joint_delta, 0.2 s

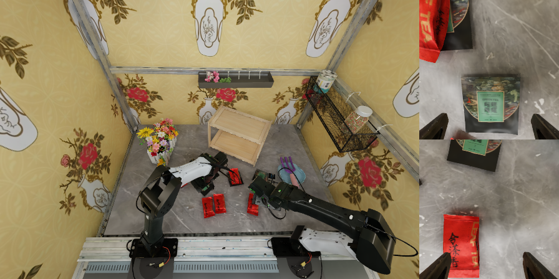R joints 48 68 42 -54 20 62, 183 -194 75, 35 -12 -93, -28 -96 1, 74. L joints -43 110 78 -57 -14 -85, 288 98 48, 18 18 -97, 68 -74 -1, 91. Camera -116 71 883, 64 -1 -77, -1 -100 0

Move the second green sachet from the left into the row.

R548557529508506552501 L494506474534497487501
